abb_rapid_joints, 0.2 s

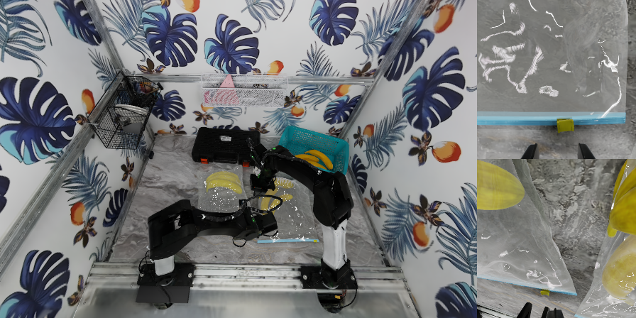R joints 34 118 99 -69 -19 31, 302 -34 107, -17 28 -94, 4 -96 -29, 0. L joints -71 104 63 -43 -21 -76, 172 13 42, 37 4 -93, 13 -99 1, 29. Camera -122 48 878, 63 -1 -78, 1 -100 2
T_ROB_R: MoveAbsJ [34.1,117.5,98.9,-69.4,-18.7,31.0], vmax, fine, tool0;
T_ROB_R: g_MoveTo 0.0;
T_ROB_L: MoveAbsJ [-70.6,103.6,62.7,-42.5,-21.5,-76.3], vmax, fine, tool0;
T_ROB_L: g_MoveTo 29.4;

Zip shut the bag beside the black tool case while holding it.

T_ROB_R: MoveAbsJ [35.6,118.6,97.5,-67.5,-20.7,36.2], vmax, fine, tool0;
T_ROB_L: MoveAbsJ [-71.2,106.6,65.5,-44.4,-21.6,-77.5], vmax, fine, tool0;
T_ROB_L: g_MoveTo 30.0;
